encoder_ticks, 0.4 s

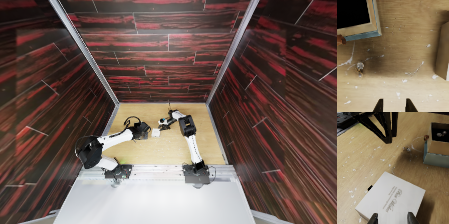R joints 22 139 103 -65 -67 -101, 340 -4 72, -40 83 -39, 90 44 -1, 33. L joints -41 88 52 -39 -16 -40, 263 141 74, 38 4 -93, 3 -100 -4, 25. Camera -110 -93 893, 63 1 -78, 0 -100 -1
2294,3629,3222,1307,1290,896,33,1582,3048,2639,1608,1864,1596,25

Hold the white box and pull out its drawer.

2294,3629,3222,1307,1290,896,32,1399,3056,2590,1746,1716,1488,26
